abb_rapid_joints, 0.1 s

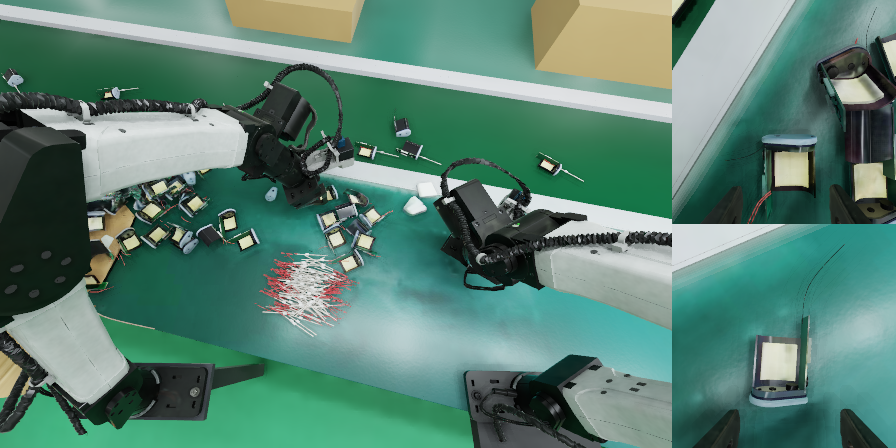R joints 29 84 34 -31 27 62, 244 -265 27, 35 -32 -88, -60 -80 5, 60. L joints -30 118 78 -29 17 37, 370 39 33, 15 -43 -89, -94 -34 0, 52. Camera 55 -5 557, 41 1 -91, 1 -100 -1
T_ROB_R: MoveAbsJ [28.6,83.8,34.4,-30.5,26.9,62.2], vmax, fine, tool0;
T_ROB_R: g_MoveTo 59.7;
T_ROB_L: MoveAbsJ [-30.2,118.4,78.3,-28.9,16.9,37.0], vmax, fine, tool0;
T_ROB_L: g_MoveTo 51.9;

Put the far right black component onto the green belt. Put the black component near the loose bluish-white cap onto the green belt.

T_ROB_R: MoveAbsJ [26.7,86.7,33.7,-23.8,25.0,59.4], vmax, fine, tool0;
T_ROB_R: g_MoveTo 60.4;
T_ROB_L: MoveAbsJ [-30.6,121.4,77.8,-24.6,17.9,36.5], vmax, fine, tool0;
T_ROB_L: g_MoveTo 51.4;
